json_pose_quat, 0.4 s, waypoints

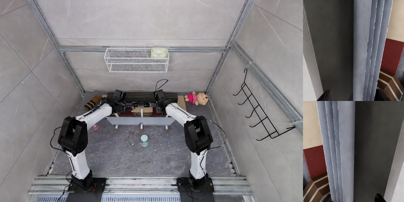R 487 -124 139, 69 -1 -73, 73 0 69, 48. L 489 150 139, 69 0 -73, -73 1 -69, 48. Camera -125 -53 888, 65 -1 -76, 0 -100 0
{"right": {"position": [0.487, -0.124, 0.139], "rotation": [0.264, 0.657, 0.657, 0.259], "gripper": 0.048}, "left": {"position": [0.489, 0.150, 0.139], "rotation": [0.263, -0.652, 0.662, -0.259], "gripper": 0.048}}

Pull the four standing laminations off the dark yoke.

{"right": {"position": [0.489, -0.124, 0.140], "rotation": [0.269, 0.657, 0.654, 0.262], "gripper": 0.047}, "left": {"position": [0.491, 0.150, 0.139], "rotation": [0.265, -0.652, 0.661, -0.261], "gripper": 0.047}}
